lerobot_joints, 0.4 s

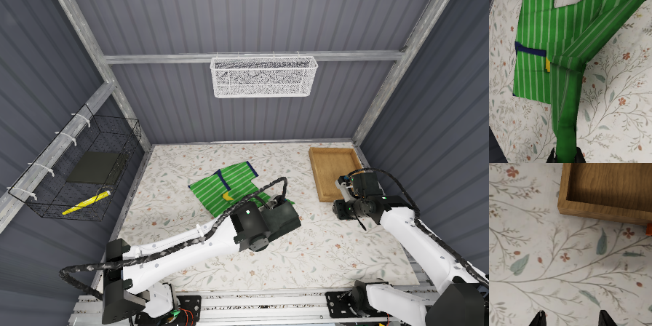R joints 1 71 49 -43 -1 -4, 283 -298 103, 42 3 -91, 8 -100 0, 37. L joints -68 92 88 -75 -38 -9, 215 47 221, 64 8 -77, -62 -55 -57, 12. Camera -54 60 794, 64 -1 -77, -2 -100 -1
{"right_j1.pos": 1.1, "right_j2.pos": 70.8, "right_j3.pos": 48.6, "right_j4.pos": -43.2, "right_j5.pos": -1.2, "right_j6.pos": -3.9, "right_grip.pos": 39, "left_j1.pos": -68.5, "left_j2.pos": 91.9, "left_j3.pos": 88.2, "left_j4.pos": -74.5, "left_j5.pos": -38.3, "left_j6.pos": -9.0, "left_grip.pos": 12}

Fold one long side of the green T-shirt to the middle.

{"right_j1.pos": 1.1, "right_j2.pos": 70.8, "right_j3.pos": 48.6, "right_j4.pos": -43.2, "right_j5.pos": -1.2, "right_j6.pos": -3.9, "right_grip.pos": 40, "left_j1.pos": -73.1, "left_j2.pos": 95.5, "left_j3.pos": 81.1, "left_j4.pos": -70.5, "left_j5.pos": -32.1, "left_j6.pos": -15.4, "left_grip.pos": 0}
